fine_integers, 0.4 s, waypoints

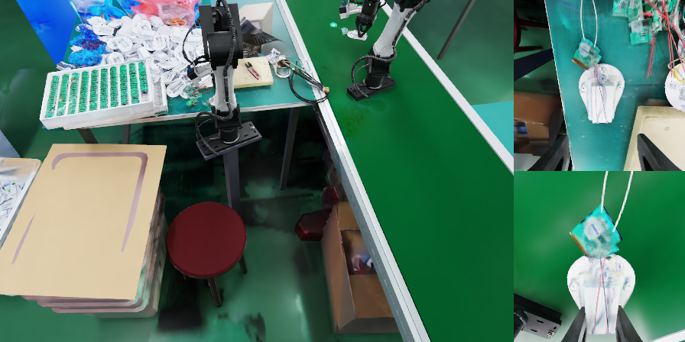R 206 -393 112, 1 1 -100, 58 -82 -1, 26. L 202 242 65, 4 -2 -100, 96 -29 4, 62. Camera -664 572 818, 51 -29 -81, -47 -88 2
20605,-39270,11204,-29866,-9452,-144,2551,20165,24236,6459,24888,18528,307,6242

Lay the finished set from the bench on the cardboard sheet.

20594,-39262,11193,-29868,-9482,-165,0,20433,24070,1505,25335,18681,-177,4938
